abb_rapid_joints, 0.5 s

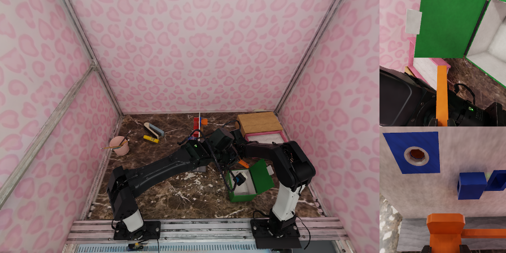R joints 21 108 58 -5 -50 -48, 333 -40 75, 6 85 -52, 100 -8 -1, 25. L joints -60 97 90 -35 12 93, 210 -129 258, 19 -73 -66, -29 60 -75, 9. Camera -114 59 873, 64 1 -77, -1 -100 -2
T_ROB_R: MoveAbsJ [21.0,108.0,57.8,-4.8,-50.4,-48.3], vmax, fine, tool0;
T_ROB_R: g_MoveTo 25.3;
T_ROB_L: MoveAbsJ [-60.0,97.1,90.2,-35.2,11.7,93.1], vmax, fine, tool0;
T_ROB_L: g_MoveTo 9.5;

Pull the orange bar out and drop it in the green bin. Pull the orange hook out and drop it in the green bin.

T_ROB_R: g_MoveTo 13.8;
T_ROB_L: MoveAbsJ [-67.1,102.4,87.8,-31.6,2.1,90.5], vmax, fine, tool0;
T_ROB_L: g_MoveTo 0.0;
